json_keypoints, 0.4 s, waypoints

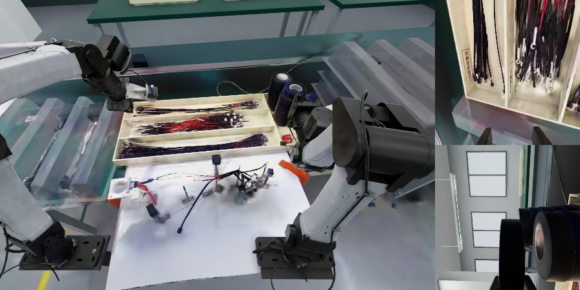R 441 -379 180, 100 -5 3, 3 0 -100, 20. L 427 198 161, 37 5 -93, -92 -10 -38, 37. Camera -65 -108 607, 59 0 -81, 0 -100 0
{"right": {"points": [321.4, -372.6, 176.4, 440.6, -378.6, 199.6, 441.7, -378.5, 159.7]}, "left": {"points": [382.3, 192.0, 271.8, 401.0, 195.0, 150.0, 453.2, 200.9, 171.3]}}

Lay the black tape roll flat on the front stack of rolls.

{"right": {"points": [320.7, -373.7, 161.3, 440.7, -379.8, 174.2, 440.4, -379.5, 146.0]}, "left": {"points": [382.2, 192.0, 271.8, 400.7, 195.1, 149.8, 453.3, 200.9, 171.3]}}
